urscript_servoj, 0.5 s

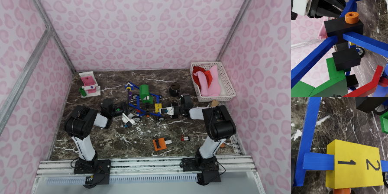R joints 12 98 39 9 -38 -77, 337 -127 46, 36 71 -61, 86 -1 51, 16. L joints -18 104 31 59 51 111, 328 64 114, 35 -92 -16, 9 21 -97, 0. Camera -178 11 986, 55 -1 -83, -2 -100 0
servoj([0.2033, 1.7158, 0.6757, 0.1624, -0.6600, -1.3390]) # right
rq_move(211) # right
servoj([-0.3111, 1.8227, 0.5353, 1.0301, 0.8846, 1.9417]) # left
rq_move(255) # left

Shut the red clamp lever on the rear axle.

rq_move(255) # right
servoj([-0.3070, 1.8337, 0.5245, 0.9390, 0.8699, 1.9612]) # left
